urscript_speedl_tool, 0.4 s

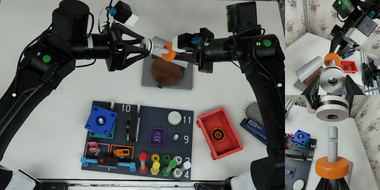R 95 693 368, -83 52 19, 5 -27 96, 14. L 5 632 355, 93 32 19, 28 -24 -93, 41. Camera 990, 1 94 34, 100 -1 0

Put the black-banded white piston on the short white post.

speedl(in_tool([0.000, 0.000, 0.000, 0.00, 0.00, 0.00]), a=5) # right
rq_move(255) # right
speedl(in_tool([-0.034, 0.027, -0.017, 0.20, -0.19, -0.07]), a=5) # left
rq_move(255) # left
